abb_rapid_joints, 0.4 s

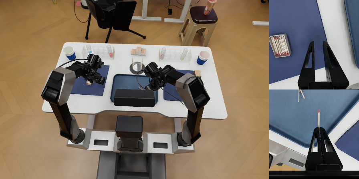R joints 38 110 -79 49 -2 6, 268 -125 73, 19 12 -97, 52 -85 0, 1. L joints -18 106 -68 31 -2 3, 331 209 64, 36 -15 -92, -38 -92 0, 14. Camera -177 -21 909, 47 1 -88, 2 -100 1
T_ROB_R: MoveAbsJ [38.3,109.8,-78.8,49.0,-1.6,6.3], vmax, fine, tool0;
T_ROB_R: g_MoveTo 1.4;
T_ROB_L: MoveAbsJ [-18.2,106.4,-67.7,30.8,-1.8,3.5], vmax, fine, tool0;
T_ROB_L: g_MoveTo 13.8;

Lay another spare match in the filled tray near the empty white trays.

T_ROB_R: MoveAbsJ [27.0,102.8,-68.9,46.1,0.7,-6.0], vmax, fine, tool0;
T_ROB_R: g_MoveTo 0.0;
T_ROB_L: MoveAbsJ [-29.2,111.5,-75.9,35.0,0.3,-1.5], vmax, fine, tool0;
T_ROB_L: g_MoveTo 14.5;
